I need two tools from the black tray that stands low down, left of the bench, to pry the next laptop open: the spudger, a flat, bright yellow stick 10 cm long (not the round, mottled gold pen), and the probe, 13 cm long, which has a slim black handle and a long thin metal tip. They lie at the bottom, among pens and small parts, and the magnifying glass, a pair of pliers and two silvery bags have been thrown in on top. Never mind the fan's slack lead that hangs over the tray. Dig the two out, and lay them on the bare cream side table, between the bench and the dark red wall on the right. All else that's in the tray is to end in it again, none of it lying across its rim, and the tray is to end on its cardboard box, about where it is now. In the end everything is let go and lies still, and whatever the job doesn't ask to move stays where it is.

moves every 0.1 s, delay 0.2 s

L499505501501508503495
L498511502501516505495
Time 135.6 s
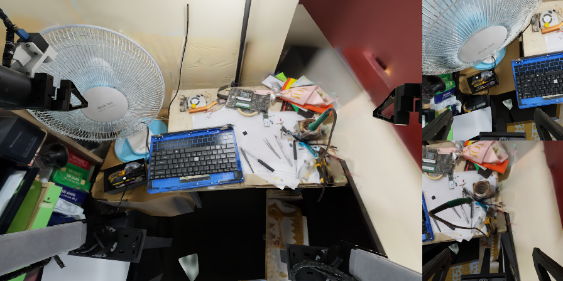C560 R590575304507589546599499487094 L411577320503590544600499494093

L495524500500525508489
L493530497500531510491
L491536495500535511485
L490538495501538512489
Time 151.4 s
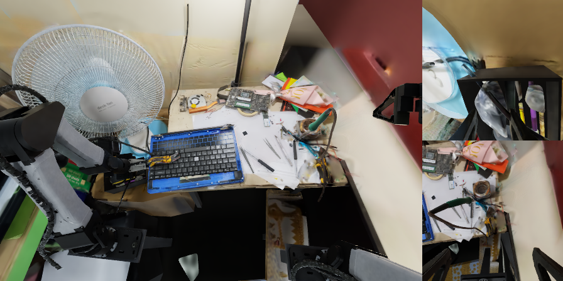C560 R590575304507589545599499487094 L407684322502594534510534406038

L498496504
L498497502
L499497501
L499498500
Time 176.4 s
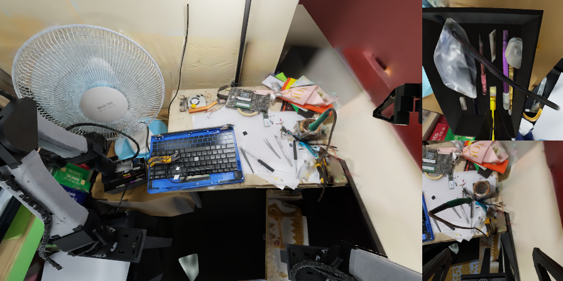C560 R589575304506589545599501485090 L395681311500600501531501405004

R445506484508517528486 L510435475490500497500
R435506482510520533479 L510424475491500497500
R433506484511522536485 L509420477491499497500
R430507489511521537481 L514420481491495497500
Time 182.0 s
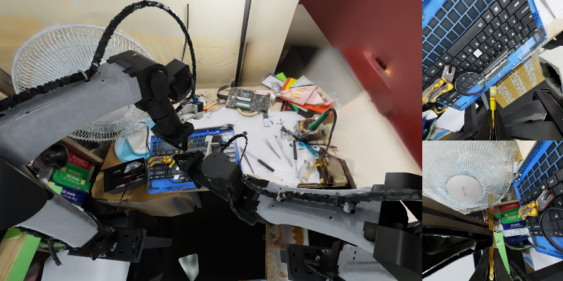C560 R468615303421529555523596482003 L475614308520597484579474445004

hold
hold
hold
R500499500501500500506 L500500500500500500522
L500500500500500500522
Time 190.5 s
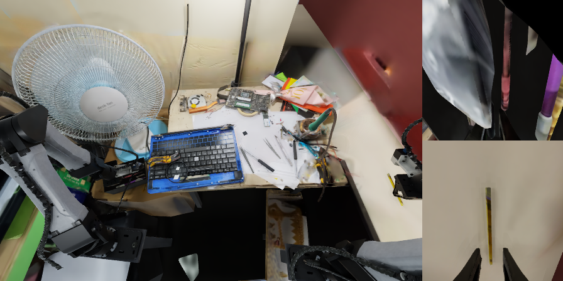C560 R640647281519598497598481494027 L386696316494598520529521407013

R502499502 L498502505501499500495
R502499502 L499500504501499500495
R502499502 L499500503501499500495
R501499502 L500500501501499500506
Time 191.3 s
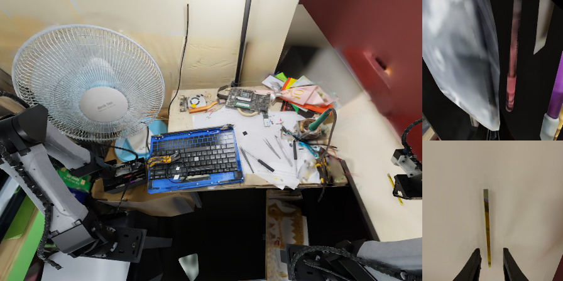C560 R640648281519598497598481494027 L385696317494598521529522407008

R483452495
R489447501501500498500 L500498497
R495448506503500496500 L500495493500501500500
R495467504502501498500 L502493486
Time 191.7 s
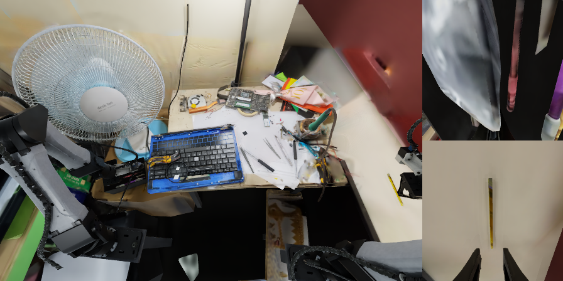C560 R638635281519598496598481495027 L385696318493597522530523407008

R493483500 L504490480497501499500
R492492497 L506478477496501499500
R493493498 L507467480496501499500
R495493500 L502457493500502501500
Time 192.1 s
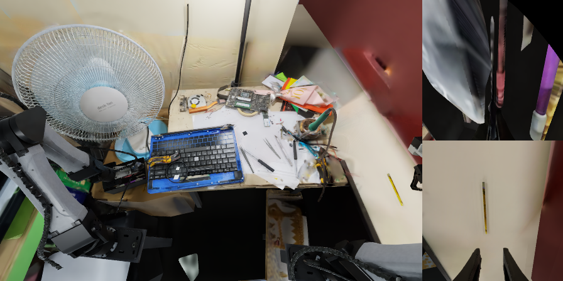C560 R638631282519598497598481495027 L387695311495598519532520407008

R496493500 L498455502503502502500
R497493501 L499470500502502501500
R498494500 L501484495
R499496500 L504495491497502499500
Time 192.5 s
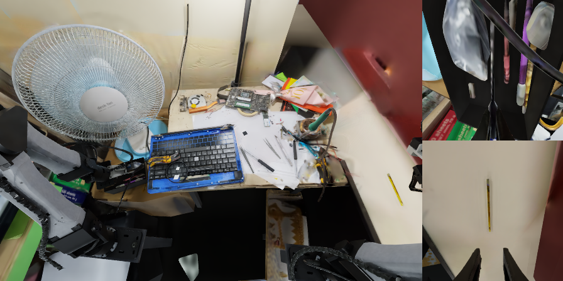C560 R637630282519598497598481494027 L386682313492597525532526409008

L504497492497503499500
L503496495498503500500
L502495497
L501495499
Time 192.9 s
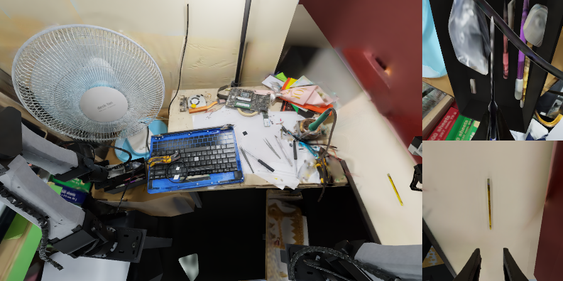C560 R637629282519598497598481493027 L387682311493597522531523408008

L500496500
L500498500
hold
hold
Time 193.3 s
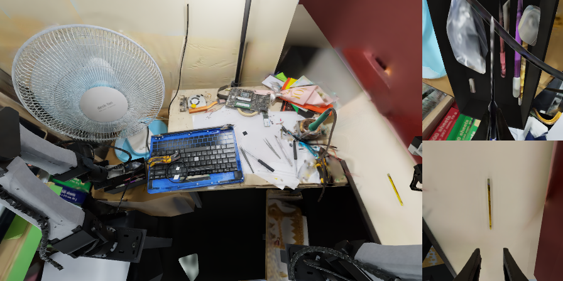C560 R637629282519598497598481493027 L387681310493597522530523407008

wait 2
R488494499502503503500 L505490490496499498500
R475488498505506507500 L511481479492499496500
R457475495510511510500 L516461474491499495500
R442465494514514513500 L519448471490498495500
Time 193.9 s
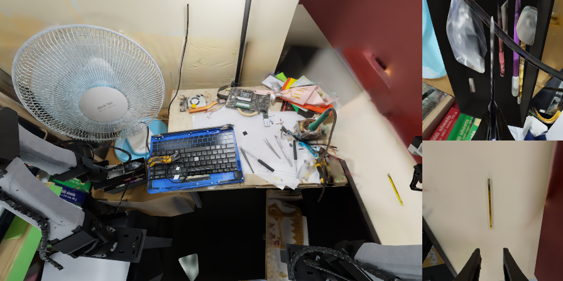C560 R635628282519598498598481491027 L387679309494598520530521407008

R432459492516517514505 L521438473490497495500
R425459490516518517505 L522434473489496495500
R424461490516519519500 L523433477489494496500
R426462491516520520500 L523432479489491496500
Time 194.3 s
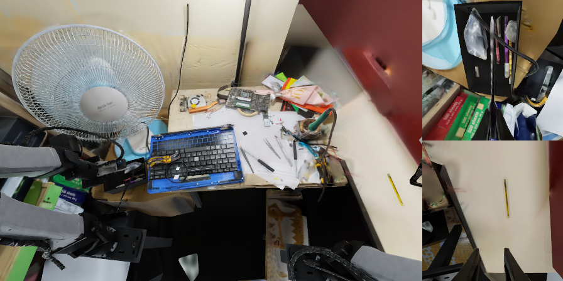C560 R619611281515598514597489476032 L391658306495598520530521407008

R428462495516521520500 L531436481489485496500
R430460498517522519500 L537439482488480496500
R431463503518522520500 L550450486487476495500
R432467506518522522500 L556458490486473494500
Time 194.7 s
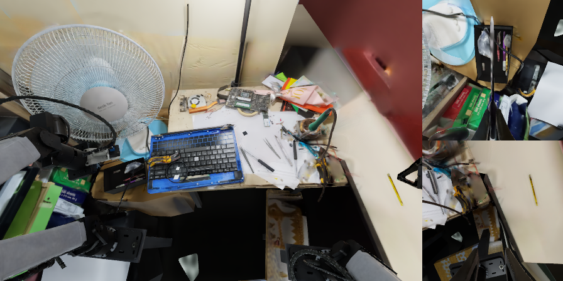C560 R597597280507595532592506461032 L400634306496598519535519408008

R431473513518519525505 L564472492485471493500
R430477520518517528505 L567480495484469493500
R426482526517513530500 L570487496483469493500
R426488530516512532500 L572488499484469492500
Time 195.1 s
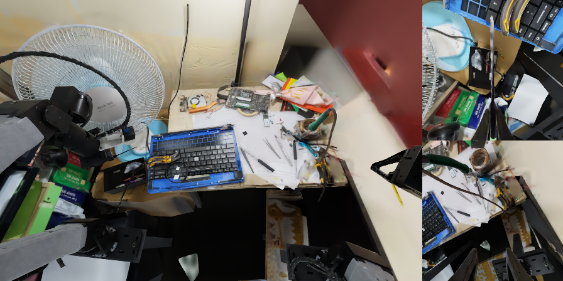C560 R572586281493586551585532458036 L422622306501600508549507413008

R424497531514509533500 L573488501485470492500
R422497532514508534500 L574488501485472491500
R420497531514505536500 L570489502486475492500
R417495531514503537500 L566490502487477493500
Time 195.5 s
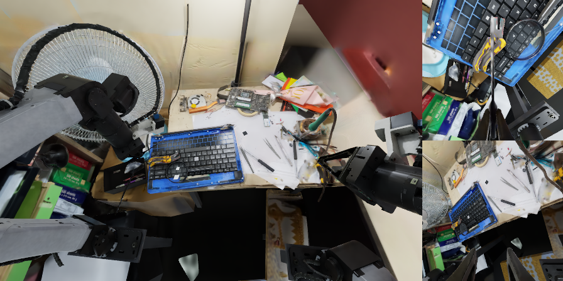C560 R545586283466574558574559468036 L447618306509600495565491425008

R417495528514501539500 L556491502489480495500
R416492526514499540500 L549493502490483496500
R417493523513498540500 L538496502492487497500
R418492521513497540500 L531498503493489498500
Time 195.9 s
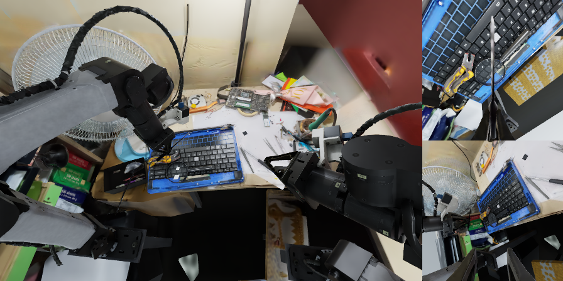C560 R517594287439554558551583477036 L468614307518598487575478438008

R423496519511497537500 L522500503495493499500
R427498517510496535500 L516500503497495500500
R437501519509498527500 L509501503498497500500
R446503519507498522500 L506502503498497501500
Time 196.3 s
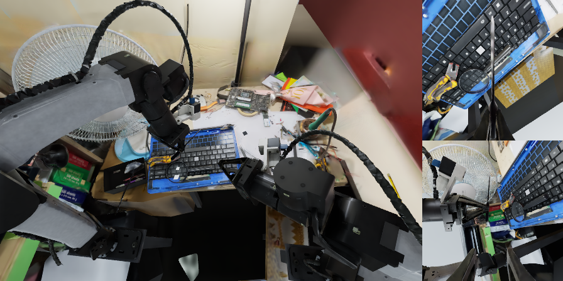C560 R495605290427540555535591479036 L474613308521597485578475442008

R457499520506500516500 L504502503498498501500
R464499520505500511500 L504502503
R471492518505500509500 L504503503
R477490516505500507500 L504503504
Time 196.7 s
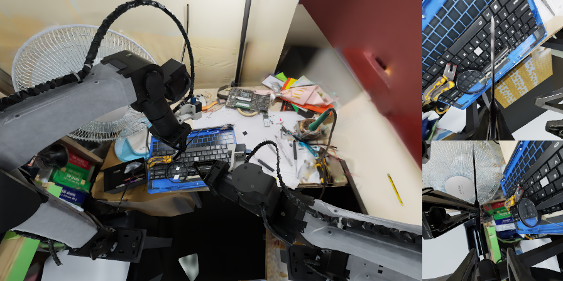C560 R480615296423534553528594480036 L474613307521597485578474443008

R486491510504500505500 L503503503
R492492506503500504500 L502501501
R496493504503500504500
R496494503503500504500
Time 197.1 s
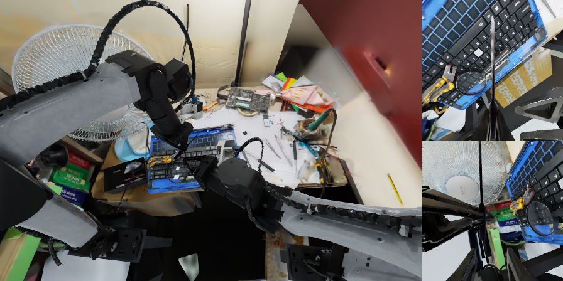C560 R476614298422532554526595481036 L475614308520597484579474444008

R496494504503500503500
R497495503503501503500
R497497503502500502500
R498497502
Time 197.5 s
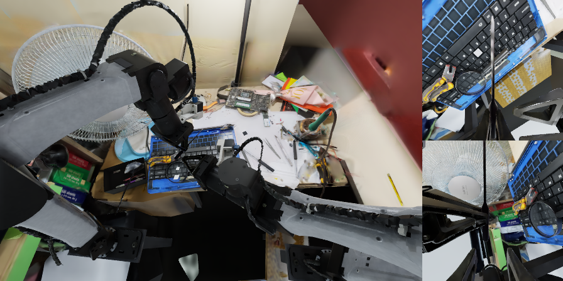C560 R476613298421530554524595482036 L475614308520597484579474445008

R499498502
R500498501
hold
hold
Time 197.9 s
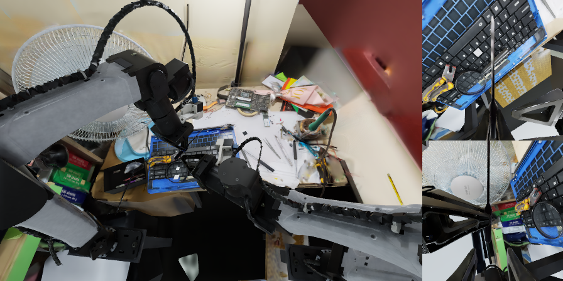C560 R475612299421528554522596483036 L475614308520597484579474445008

hold
R494500505
R487501509
R483502511501500500495
R484505510500500499495
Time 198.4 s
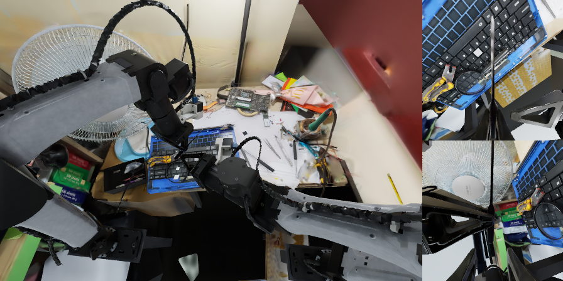C560 R472612301421527554522596483035 L475614308520597484579474445008

R488506508500500499492
R489505508500500499492
R494503505500501500492
R497501504501501500494
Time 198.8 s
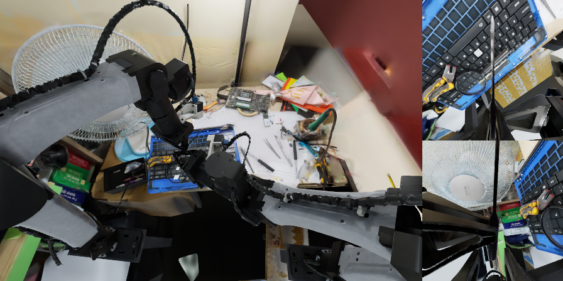C560 R468614303421528554523596483026 L475614308520597484579475444008

R500499502501501500492
R501499502501501500492
R501500502500501500492
R501500502500501500494
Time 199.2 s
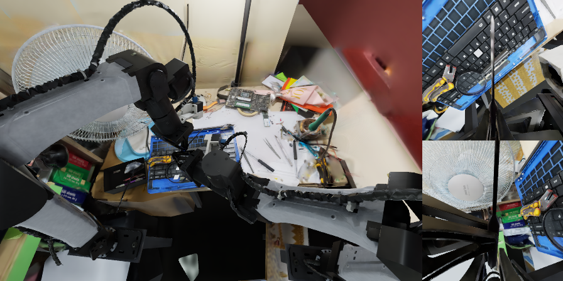C560 R467614303420528554523596483015 L475614308520597484579474445008

R501500502500501500495
R501499502501501500495
R501498502501501500495
R501499502501501500495
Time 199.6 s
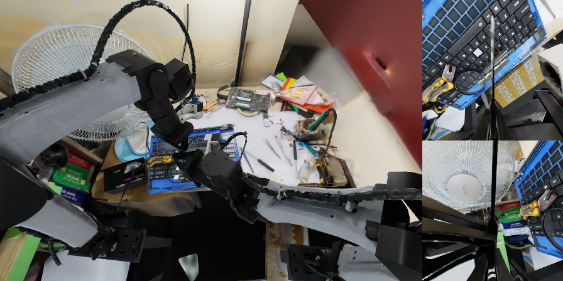C560 R467614303421529554523596483009 L475614308520597484579474445008

R501499502501501500506
R501499501 L500501501500500500518
L500501500500500500518
L500501500500500500511
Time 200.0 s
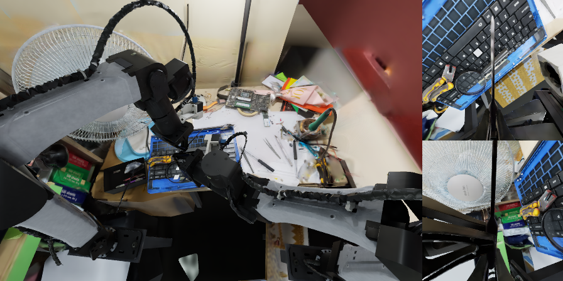C560 R467614304421528554523596483009 L475614308520597484579474444014

L500501498
L500501498
L500500498
L500500498
L500500498
L500501498
L500500498
L500501498
L500500498
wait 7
L493490497498501501500
L486479495496502502500
R512503494498500497500 L481474500498502501500
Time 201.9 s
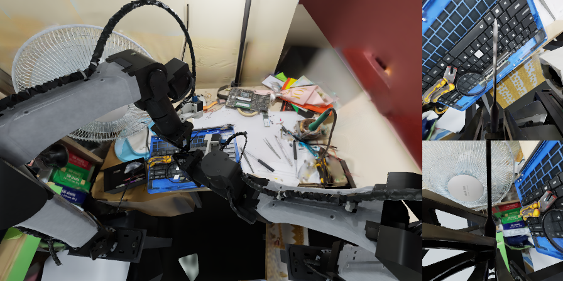C560 R467614303421528554523596484009 L475613309520597485579474444025

R524509486495500492500 L476474505501502500500
R546509475493500485500 L480488510508506500500
R561506466491499480500 L488497518516511500500
R575503465490499474500 L503507517524519499500
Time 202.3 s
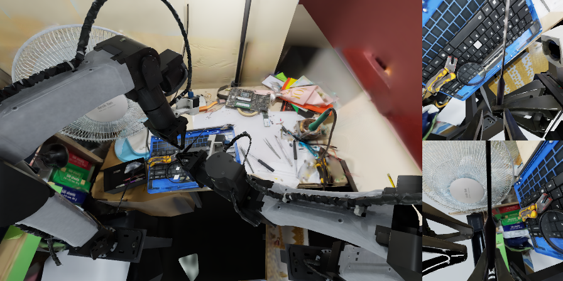C560 R473613302423530557525595483009 L471608308519596479578472444025

R583507467489500468500 L512513517529524499500
R586511469488500464500 L520517516532528499500
R587515467486500461500 L524517519534529499500
R584508467486499462500 L525517521535529498500
